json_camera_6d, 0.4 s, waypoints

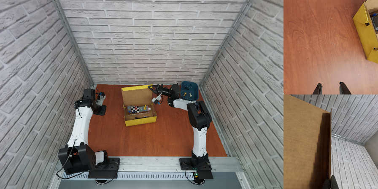R 60 -55 869, -96 -28 1, 7 -29 -95, 2. L -273 115 803, 6 25 97, 99 14 -9, 22. Camera 901, 1 -63 -78
{"right": {"position": [0.060, -0.055, 0.869], "rotation": [-0.269, 0.915, -0.301, 0.071, -0.293, -0.953], "gripper": 0.002}, "left": {"position": [-0.273, 0.115, 0.803], "rotation": [0.158, -0.957, 0.243, 0.986, 0.139, -0.094], "gripper": 0.022}}

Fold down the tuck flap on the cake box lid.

{"right": {"position": [0.060, -0.054, 0.873], "rotation": [-0.290, 0.952, -0.100, 0.112, -0.070, -0.991], "gripper": 0.000}, "left": {"position": [-0.273, 0.115, 0.803], "rotation": [0.159, -0.957, 0.243, 0.986, 0.140, -0.093], "gripper": 0.022}}
